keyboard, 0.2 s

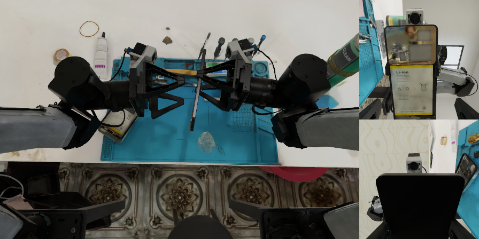R 46 429 209, -98 3 18, 2 100 -4, 68. L -4 419 184, 100 1 5, 1 -100 2, 93. Camera 587, 0 96 29, 100 0 0

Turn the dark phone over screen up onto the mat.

R> a2 f3 s2 k1 q1 l3 x12 L> a28 r3 w3 q4
